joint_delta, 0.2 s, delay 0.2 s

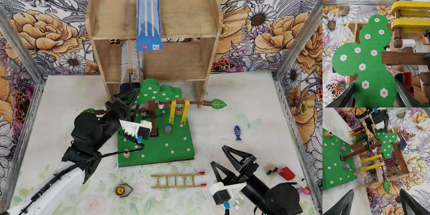R joints 15 28 19 9 -26 -70, 233 -167 260, 76 65 1, 22 -26 94, 78. L joints -22 83 52 33 17 90, 409 79 312, 77 -64 3, 3 -2 -100, 60. Camera -8 14 926, 53 -2 -85, -2 -100 1

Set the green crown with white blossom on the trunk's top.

R500500500500500500499 L500500501494500501521
